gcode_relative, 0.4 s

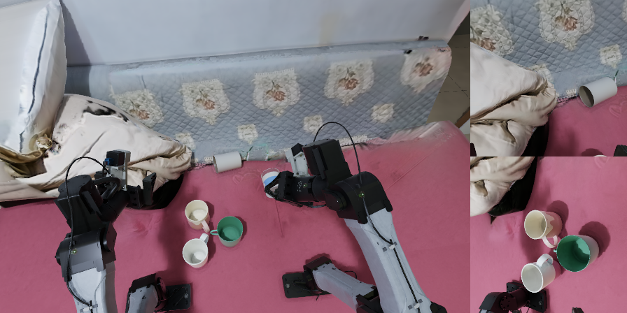R 185 -117 367, 39 56 -73, -3 -78 -62, 33. L 258 236 393, 89 -23 -40, -27 -96 -5, 91. Camera -103 -8 952, 57 -3 -82, -9 -100 -3

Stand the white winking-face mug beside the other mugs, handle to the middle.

M2
